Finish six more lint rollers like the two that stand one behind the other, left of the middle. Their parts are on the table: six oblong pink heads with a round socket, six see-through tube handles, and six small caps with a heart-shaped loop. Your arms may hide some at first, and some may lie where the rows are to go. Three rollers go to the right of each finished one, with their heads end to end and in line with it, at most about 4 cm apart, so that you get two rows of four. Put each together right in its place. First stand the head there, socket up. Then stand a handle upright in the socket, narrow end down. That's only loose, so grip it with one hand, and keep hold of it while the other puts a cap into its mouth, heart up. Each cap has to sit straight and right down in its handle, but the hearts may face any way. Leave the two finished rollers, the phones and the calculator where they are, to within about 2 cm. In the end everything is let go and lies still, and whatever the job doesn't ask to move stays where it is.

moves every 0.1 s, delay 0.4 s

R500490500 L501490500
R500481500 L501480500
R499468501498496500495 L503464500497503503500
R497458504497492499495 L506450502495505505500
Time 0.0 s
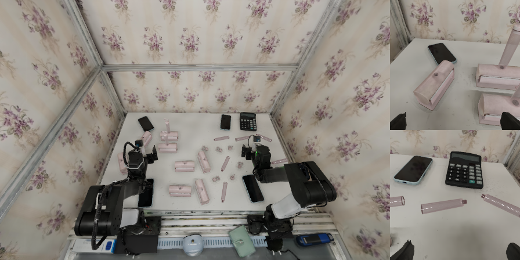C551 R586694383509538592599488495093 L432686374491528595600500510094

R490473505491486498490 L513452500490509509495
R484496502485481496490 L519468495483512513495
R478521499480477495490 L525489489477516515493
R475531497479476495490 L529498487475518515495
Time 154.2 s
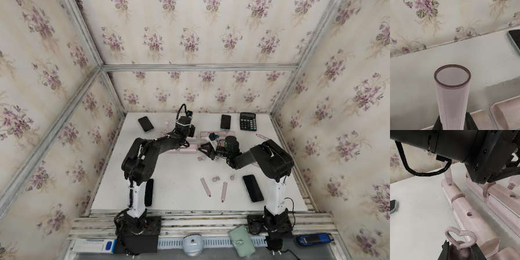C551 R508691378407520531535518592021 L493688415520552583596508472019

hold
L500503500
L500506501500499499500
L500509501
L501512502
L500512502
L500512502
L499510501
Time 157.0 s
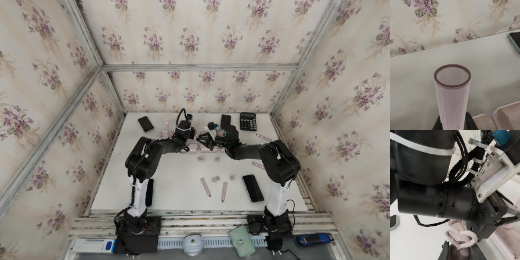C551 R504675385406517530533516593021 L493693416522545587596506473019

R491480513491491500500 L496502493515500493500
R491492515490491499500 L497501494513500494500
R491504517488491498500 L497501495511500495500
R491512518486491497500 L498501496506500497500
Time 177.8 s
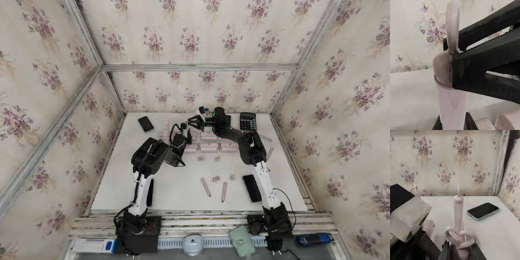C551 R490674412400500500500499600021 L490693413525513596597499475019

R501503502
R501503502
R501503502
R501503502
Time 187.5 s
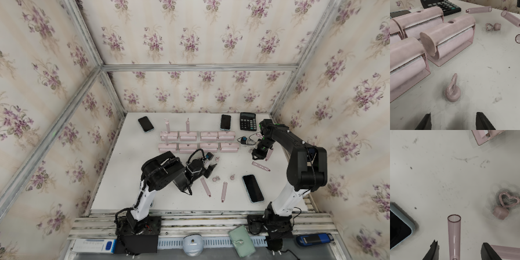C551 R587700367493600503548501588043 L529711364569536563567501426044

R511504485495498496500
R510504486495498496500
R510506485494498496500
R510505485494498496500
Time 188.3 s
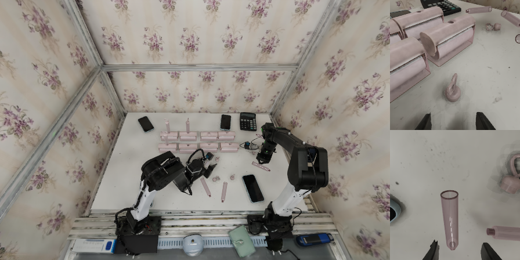C551 R596703364507600499549497587043 L529711364569536563567501426044

R502502488495497500500
R501502488495497500500
R501502488495498500500
R501502488495498500500
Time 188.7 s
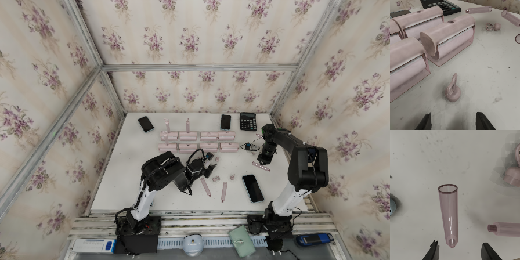C551 R598704363509600498550497587043 L529711364569536563567501426044

R500501489496499500500
R500500492497499501500
R500499496
hold
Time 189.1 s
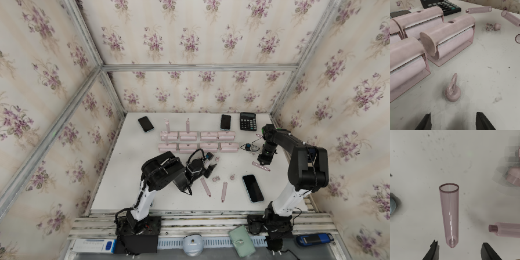C551 R598705362509600497549498587043 L529711364569536563567501426044

hold
hold
R499499502
R499499502
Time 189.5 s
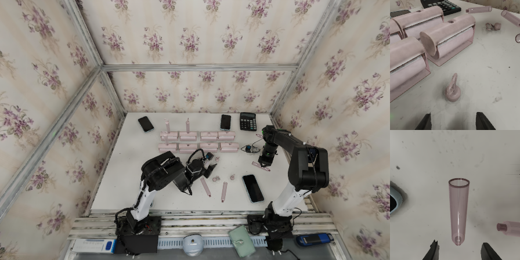C551 R598705360509599494548501588043 L529711364569536563567501426044

R499499502
R499499502
R499499502
R499499502
R499499502
R500508501 L506503506
R501517501 L511506512
R502526501 L517508518
R502533499 L519508519
R502532499 L516505515
R502530499 L512504512
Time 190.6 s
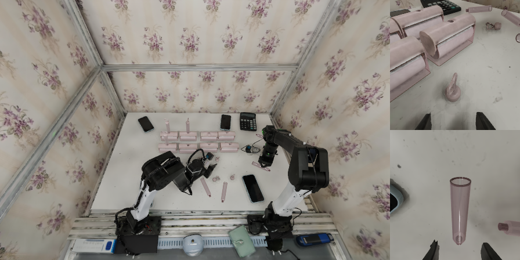C551 R598705360509599494548501588043 L529712365569536563567501426044

R502523500499500500495 L506502507500500500495
R502517500499500500495 L503501504500500500495
R501514499498500500490 L501499502500500500490
R501513497498500500490 L501498502500500500490
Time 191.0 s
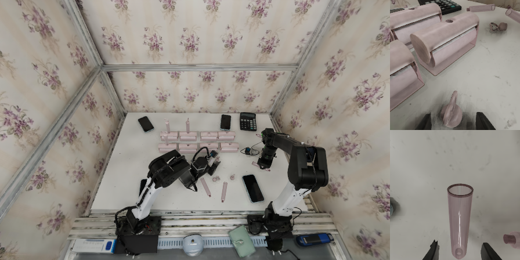C551 R598711359509599495548500588043 L535715370569536563567501426044

R501513496497500500493 L501498502500500499492
R501511495 L501497502
R501507497 L501497502
R501502499 L500498502
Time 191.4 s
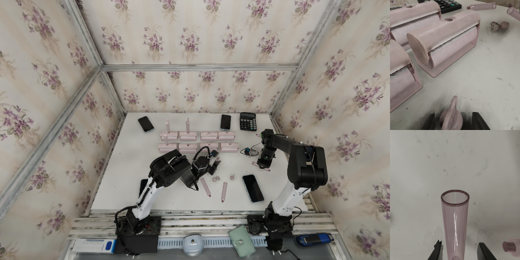C551 R599713360510599497548498588033 L536715371569537563567501426034

L500499502
R500500500500500500495 L500499501500500500495
R500500499500500500495 L500499500500500500495
R500500499500500500490 L500500500500500500490
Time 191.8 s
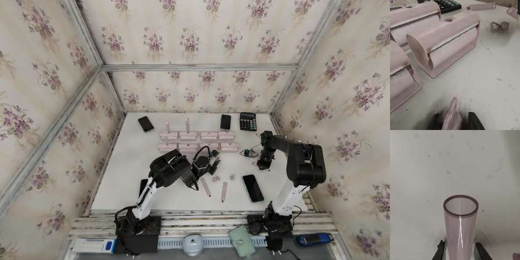C551 R599716359509599494548500588029 L536715371569537563567500426029

R500500499500500500490 L500500500500500500490
R500500500500500500490 L500500500500500500490
R500500500500500500491 L500500500500500500490
R500499500500500500495 L500500500500500500495
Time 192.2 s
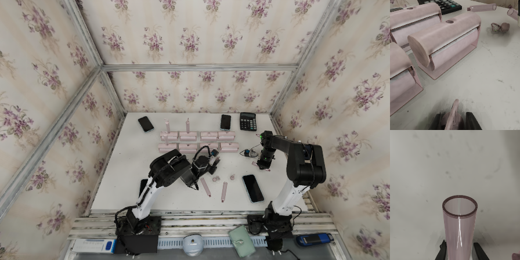C551 R599716359509599495548500588023 L536715371569536563567500426023

R500500500500500500495 L500500500500500500495
R500500500500500500495 L500500500500500500495
R500499500500500500505 L500500500500500500505
L501500499
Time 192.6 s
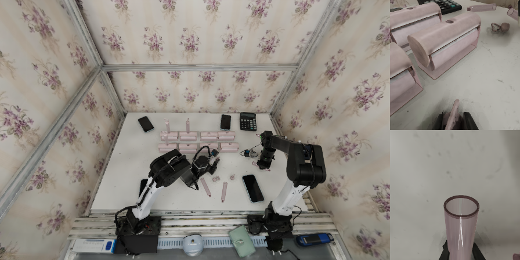C551 R599716359509599495548500588019 L536715371569536563567500426020

hold
R500481500 L501482499
R500462499 L501464499
R494450504502502506500 L496453494498499501500
R488443510507503511500 L492444490498498501500
R478449513508504515500 L480456484495497503500
R469458513507504518500 L468478478491496507500
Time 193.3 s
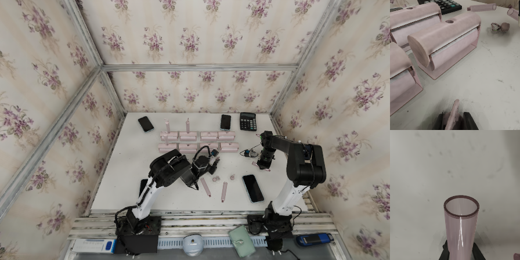C551 R599715359509599493548501588019 L536715371569537562567500426020

R465465515506504519500 L462498477489496510500
R461468519506504520500 L463500492489495511500
R458468523507504520500 L465495509490494510500
R455470524506503520500 L467490519491494509500
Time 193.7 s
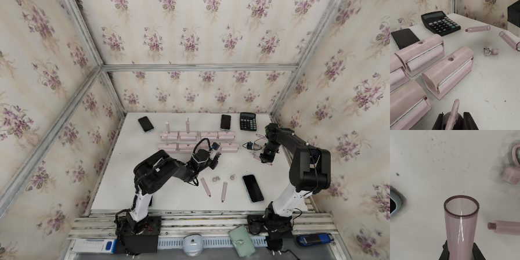C551 R597701363502600500550499587019 L535696370569536563567499426020

R453474526506503521500 L472483524491495508500
R452478526504503522500 L476478524491497507500
R454481525504503522500 L478479521491498507500
R453480527504503523500 L481485520491499508500
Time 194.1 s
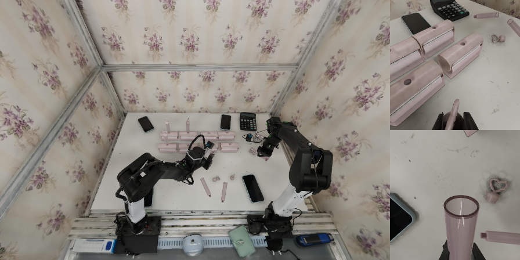C551 R589693369487599507552501585019 L524695369562548562572498430020

R452479529505503524500 L483491519491499508500
R455479529506502523500 L488496516492500508500
R454478531506502524500 L491506515492500508500
R452476532507501525500 L492515513491500508500
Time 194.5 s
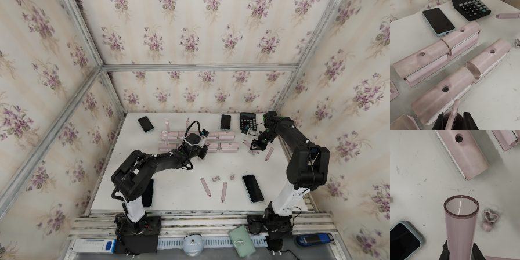C551 R579688376471595511553507585019 L517689380555556562577496436020

R455475532507501523500 L494516510492501507500
R453474532507500524500 L495512509494501506500
R452473534507499525500 L497508507496501504500
R456474532506499524500 L498506505497501504500
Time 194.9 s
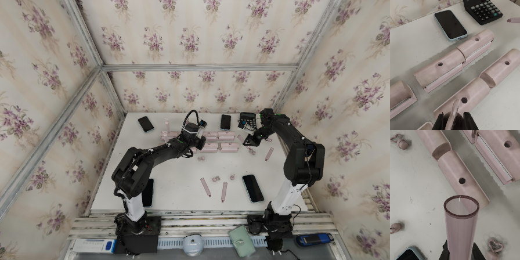C551 R569685382455588514553514584019 L514685389551561561579496438020

R454475532506497525500 L498505501498501503500
R453474532506496526500 L499503499498501503500
R456474530506496524500 L499502498
R454474531505495525500
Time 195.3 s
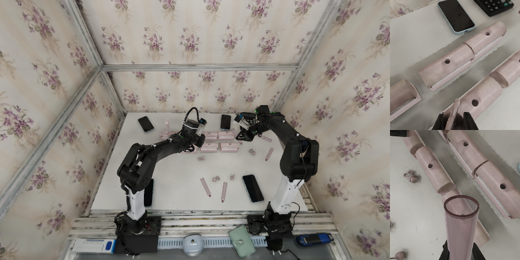C551 R559682390440578517551520584019 L513688393548566558580495440020

R453474533505494526500
R456474531505494524500
R455478530505493525500
R454479529504491526500
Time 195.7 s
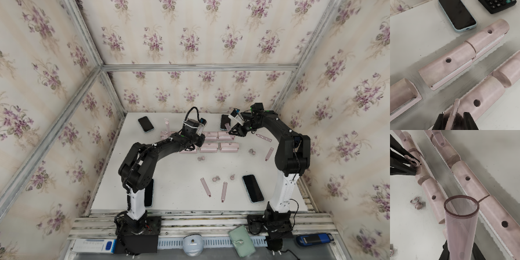C551 R550680398427566518546527585019 L513689393547568557580495440020

R460479525505491523500
R461484521505490523500
R464487516504490522500
R470484513505491519500
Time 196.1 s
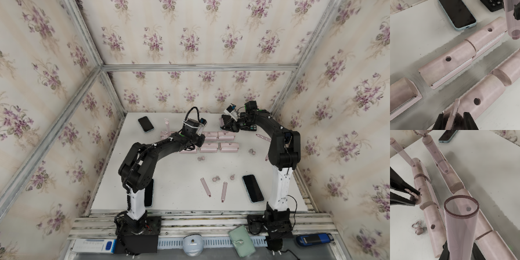C551 R540679407416552516538534586019 L512689393546568556579496439020

R473488508505491517500
R476489504505491515500
R479488502505491514500
R481492500504492511500
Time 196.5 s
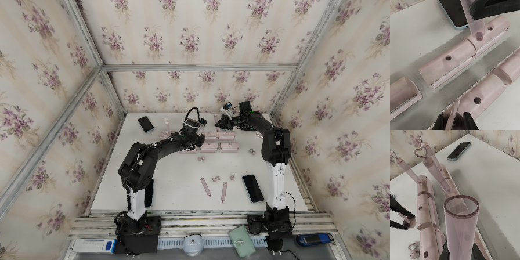C551 R532682414408538512528539588019 L512689393546569556579496439020

R483493499504493509500
R484492498504494507500
R485491497504495506500
R486494496503495506500
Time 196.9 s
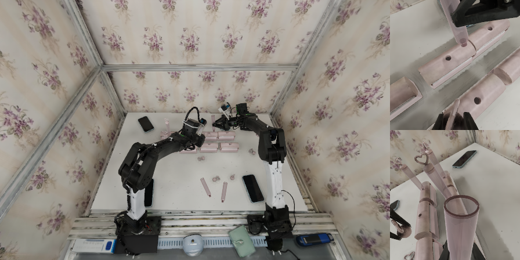C551 R529684416405529509521541589019 L512689393546569556579496439020

R486498496502495505500
R486500495502496505500
R487500495502496505500
R487498495502496505500
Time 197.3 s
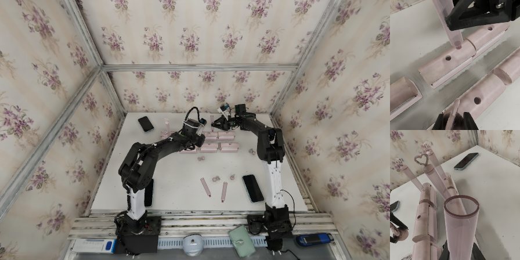C551 R527685417404527508519539590019 L512689393546569556579496439020

R489493497502496504500
R490492497502496504500
R490492497502495504500
R490492497502495504500
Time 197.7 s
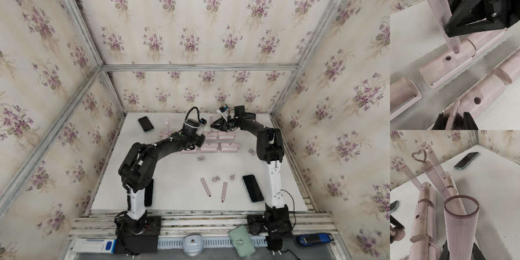C551 R526687416404526508519539590019 L512689393546569556579496439020

R491492497502496504500
R493492499502497503500
R497492500502498502500
R500494501
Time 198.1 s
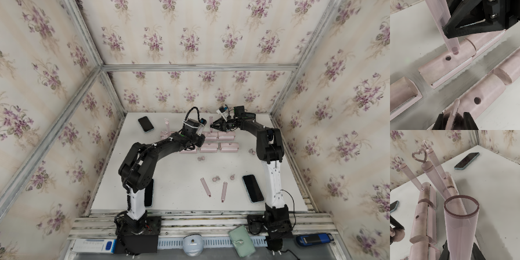C551 R525687416404526508518539590019 L512689393546569556579496439020

R501497501
hold
R501502501
R501502501
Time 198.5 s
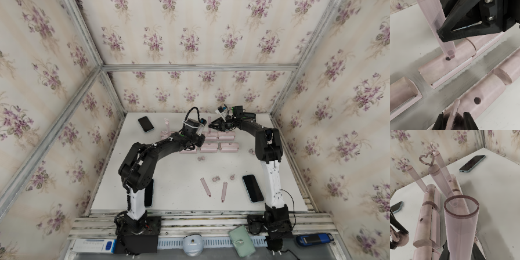C551 R523686416403523505513539591019 L512689393546569556579496439020

R501502501
R501502500
R501502500
R501502500
R501502500
R501502500
hold
R500504501 L505492504
R499507501 L511484508501501500500
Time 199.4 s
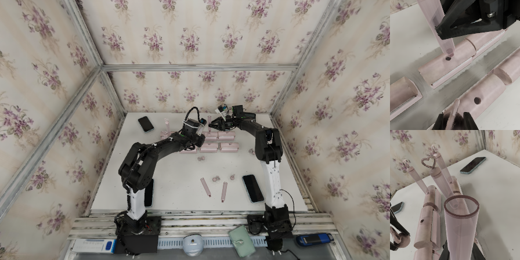C551 R523685416403522504513538592019 L512689393546569556579496439020

R499510501 L516474513
R499510501 L516472515
R499509501 L514479510
R499508501 L514482508496500502500
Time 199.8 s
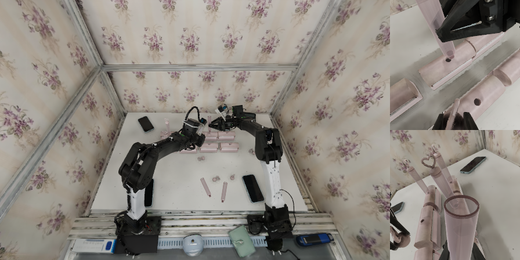C551 R523685416403522504513539591019 L513688394547568556579497439020

R499508501 L515485507495500503500
R499509500 L516483509495500503500
R499511500 L516480510495500503500
R499511500 L515480510495500504500
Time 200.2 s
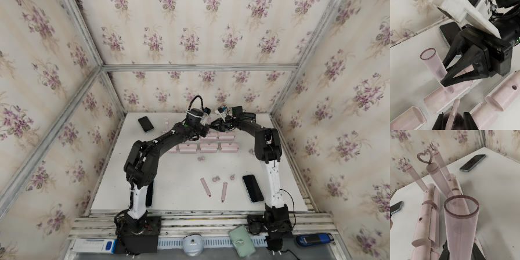C551 R523687416403522504513539591019 L519675402549563560579497438020

R499510499 L509491504494499504500
R499510499 L500510503494499504500
R499508499 L493527502493499505500
R499507499 L491533504494499505500
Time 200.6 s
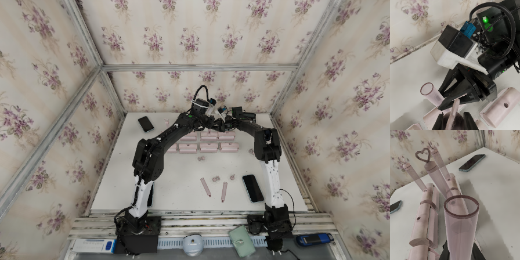C551 R523688416403522504513539591019 L526664409550562560578497438020

R499506499 L492533504495499504500
R499506499 L490528503496499503500
R499505500501501500500 L489526504498499502500
R499504501502501501500 L491519504
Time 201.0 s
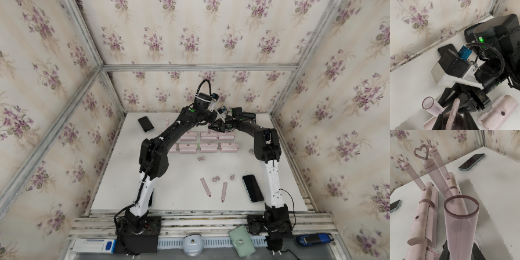C551 R523690416403522504513539591019 L528662411550563559578497438020

R499503502 L494511502
R499503502501501500500 L497502501
R499503502 L498501500
R499503502 L497503499
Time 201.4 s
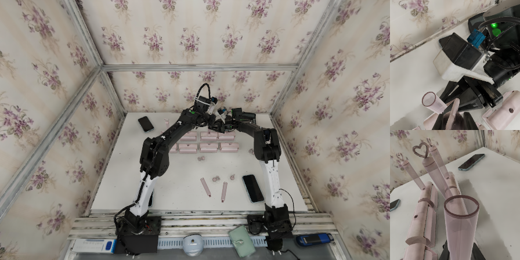C551 R523690416402522505513537592019 L526669412548567557579496439020

R499502501 L497503499
R500502500503500500500 L497502499
R500502499506500500500 L497497500
R500502497510500501500 L498496500
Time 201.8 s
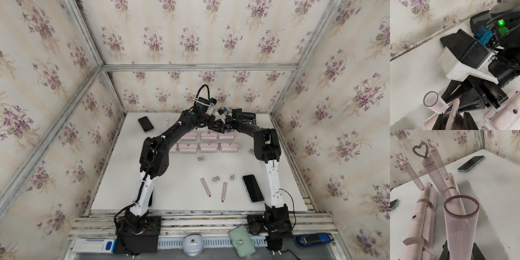C551 R523691417402521505512535593019 L526671413548566558579496439020

R501502495513501501500 L498495499
R502503493515502501500 L499494499
R502503493516503501500 L500494499
R502502494516503501500 L500493499
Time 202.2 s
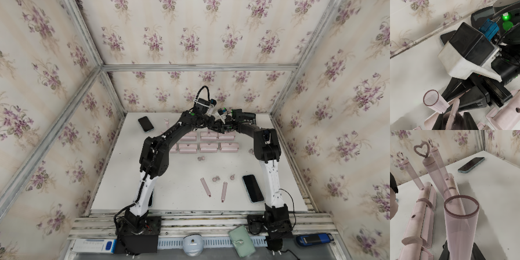C551 R523691416402519505511532594019 L525673413547567557579497439020

R502502495515503501500 L500493499
R502502496512503501500 L500493499
R501501497510503500500 L500495499
R501501499505503500500 L500498499
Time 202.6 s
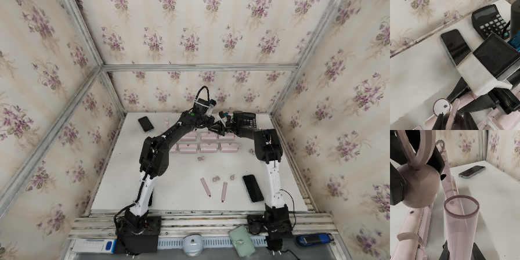C551 R523690414401514508510515598019 L525673413547568557579497439020

R501501500501503499500
R501501501499503498500
R501501501498503498500 L500502500
R501501501497503498500
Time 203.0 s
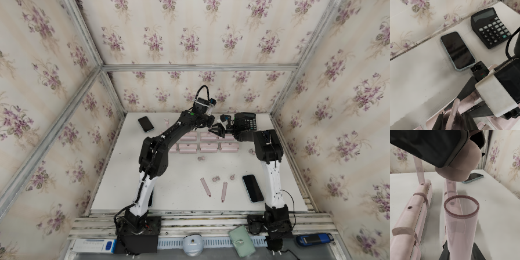C551 R523691412401510509510500600019 L525671412547567558579497439020

R500501501497503498500
R500501501497502498500
R501501501497502499500
hold
hold
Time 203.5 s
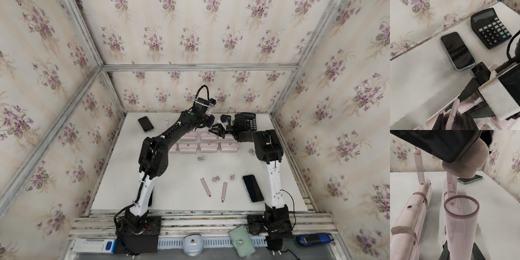C551 R523691411401510510510498599019 L525671412547567558579497439020

hold
hold
L500505500
L499508501499500501500
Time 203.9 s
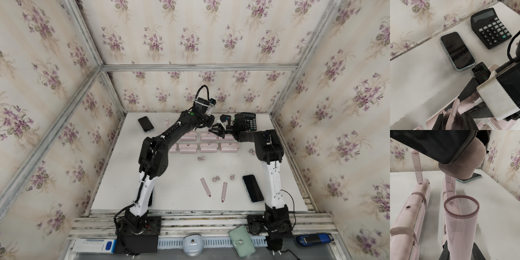C551 R523691412401511512512499599019 L525671412547567558579497439020

L499510500
L499509500498500501500
L499511500
L499511500
L499513501
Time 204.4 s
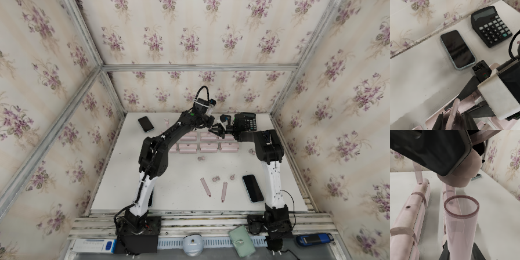C551 R523691412401511512512499599019 L525672412547567557579497439020

L499513501
L500508502
L501506502
L501504502
